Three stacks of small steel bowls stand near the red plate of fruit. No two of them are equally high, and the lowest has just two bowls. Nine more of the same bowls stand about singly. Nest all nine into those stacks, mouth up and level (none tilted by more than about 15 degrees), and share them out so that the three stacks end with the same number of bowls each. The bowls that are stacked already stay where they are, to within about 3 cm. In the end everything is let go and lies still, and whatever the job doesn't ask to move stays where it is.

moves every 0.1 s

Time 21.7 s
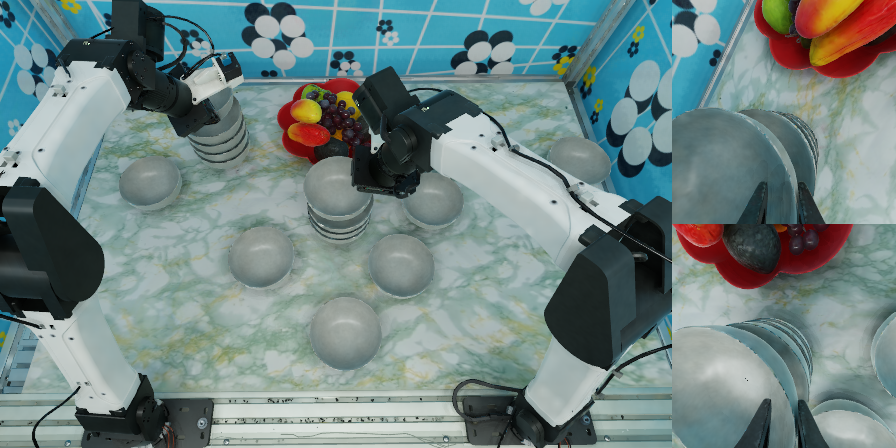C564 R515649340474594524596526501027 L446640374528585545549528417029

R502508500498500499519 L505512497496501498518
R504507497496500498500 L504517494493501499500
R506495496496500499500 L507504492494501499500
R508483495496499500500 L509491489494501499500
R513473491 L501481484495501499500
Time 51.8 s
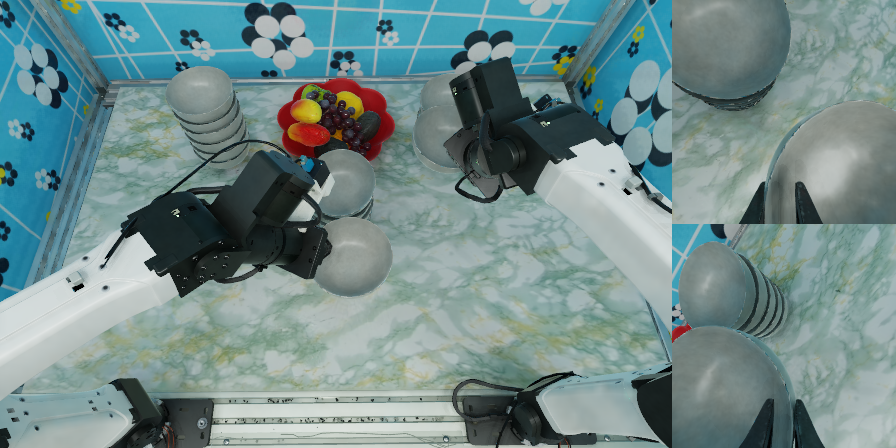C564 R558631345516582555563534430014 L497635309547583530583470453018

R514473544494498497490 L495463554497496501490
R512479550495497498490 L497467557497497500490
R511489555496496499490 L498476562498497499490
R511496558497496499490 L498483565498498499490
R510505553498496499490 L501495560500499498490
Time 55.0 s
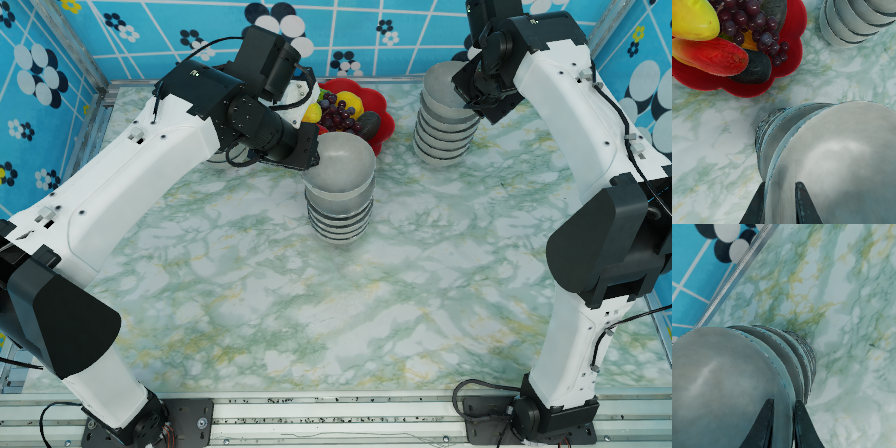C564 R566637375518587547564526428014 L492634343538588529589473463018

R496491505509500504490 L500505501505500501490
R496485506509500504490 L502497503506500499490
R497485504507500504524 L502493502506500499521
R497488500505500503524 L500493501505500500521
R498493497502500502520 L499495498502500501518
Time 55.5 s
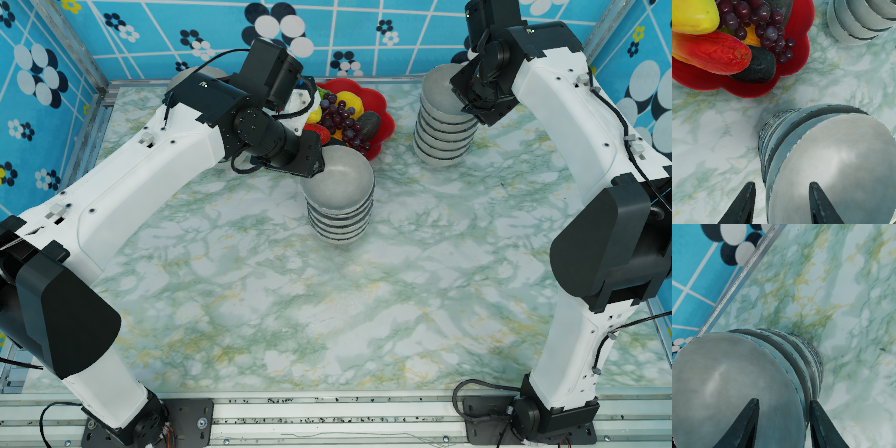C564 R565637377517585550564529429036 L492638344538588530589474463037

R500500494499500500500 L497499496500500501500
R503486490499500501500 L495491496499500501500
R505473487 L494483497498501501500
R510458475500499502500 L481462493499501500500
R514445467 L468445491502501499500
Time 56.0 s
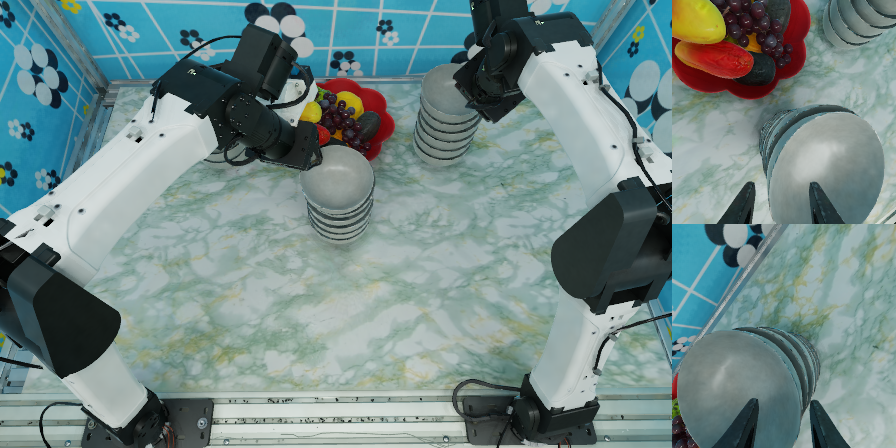C564 R567632375516585550564529429037 L490632345538587531589474463038

R521455451 L448460482499501501500
R525467444 L437473473497502502500
R520484450 L448482472497503502500
R513495464 L463492474497504502500
R503501483498498501500 L485500480497505501500
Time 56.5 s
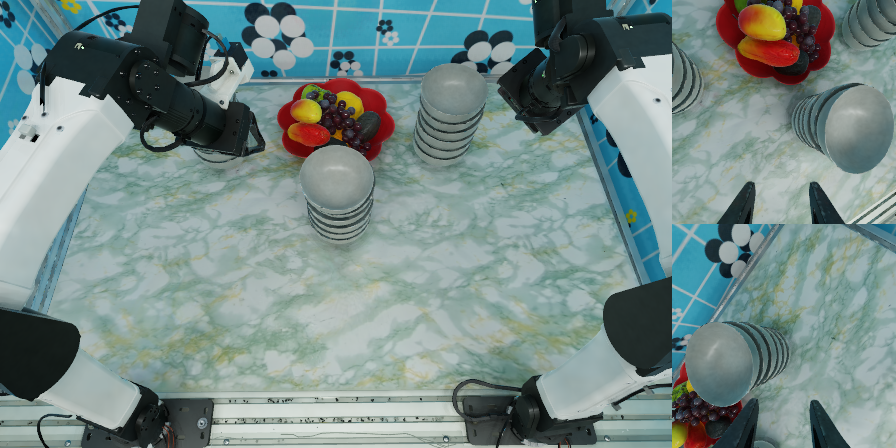C564 R575620359517584552563531429037 L470622341537587532590475465038

R499505491498498501500 L495503484496505501500
R498504494498498501500 L501500490498503500500
R499503495498499500500 L501498495500502501500
R498501495 L501497496
R498501495 L501497496
R499501495 L501497496
R500501495 L501497496
R500501495 L501497496
R500501495 L500497497
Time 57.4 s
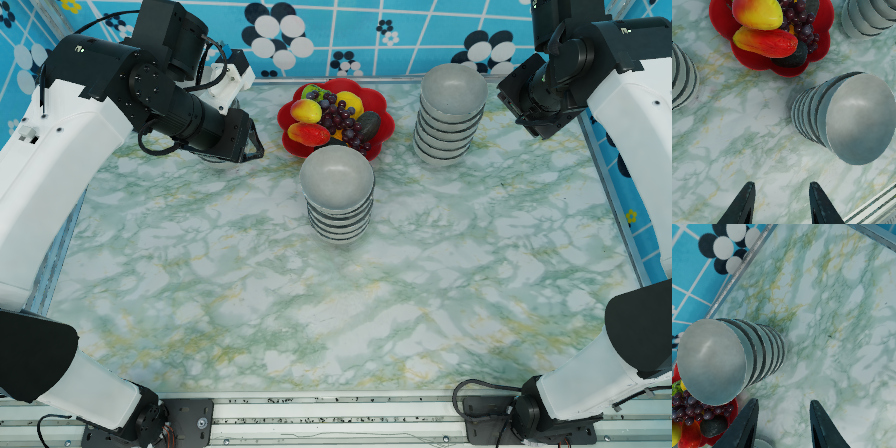C564 R576621358517585550564530429037 L470623340537588530589475463038

R499501496 L499497497
R500501496 L499497498
R499501496 L499497499
R500501496 L499497499
R499501496 L499497499
R500501496 L500497499
R499501496 L500497499
R500501496 L499497499
R500501496 L499497499
R499501496 L499497499
R499501496 L499497499
R499501496 L499497499
R500501496 L499497499
R500501496 L499497500
R500501496 L499497500
R499501496 L500496500
R499501496 L500496500
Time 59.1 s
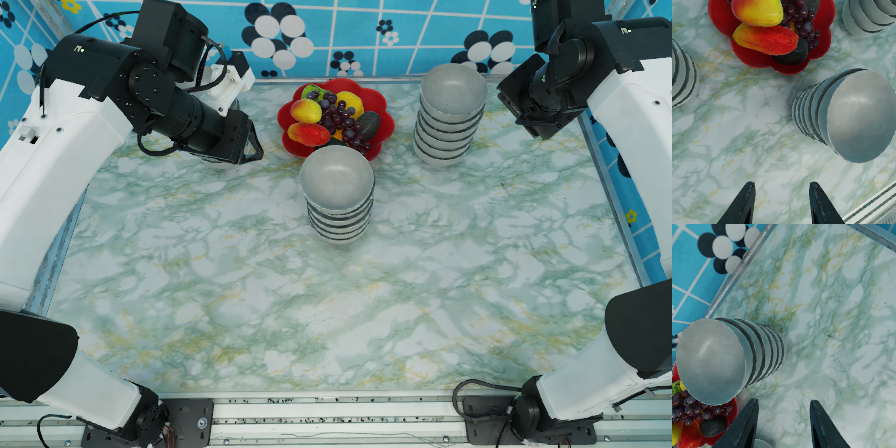C564 R576621358517585550564530429037 L469623339537588529589475463038

R499501496 L500497500
R500501496 L500498500
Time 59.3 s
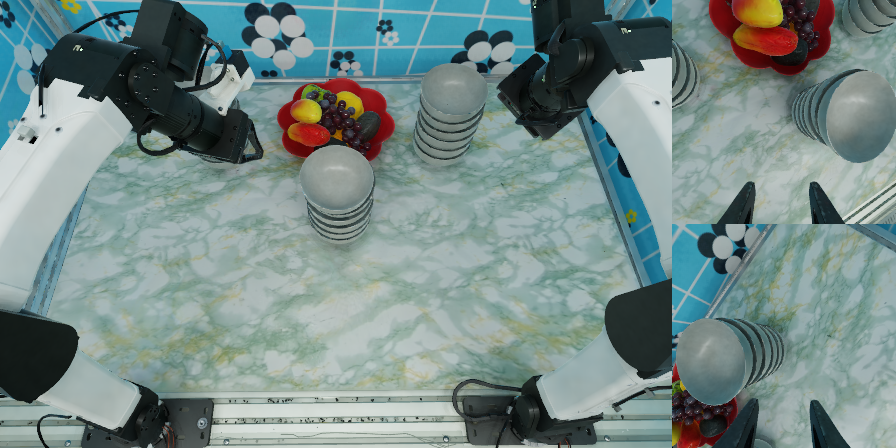C564 R576621358517585550564530429037 L469623339537588529589475463038

done
